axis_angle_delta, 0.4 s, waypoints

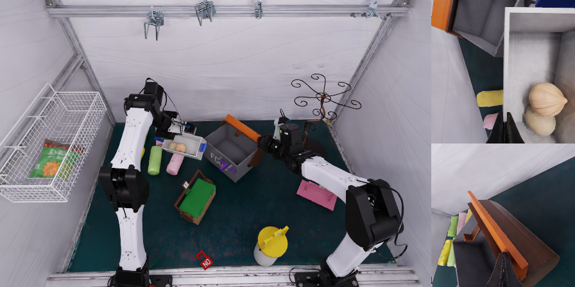R 476 -125 186, 78 42 -47, 5 -78 -62, 0. L 479 194 231, 32 -42 -85, -84 29 -46, 3. Camera -133 63 875, 65 -1 -76, -2 -100 0

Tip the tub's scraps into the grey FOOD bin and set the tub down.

right position: 0.0 0.0 0.0
left position: 0.2 0.0 1.5; rotation: -0.35 -0.92 -0.16 3.1; gripper: 0.0
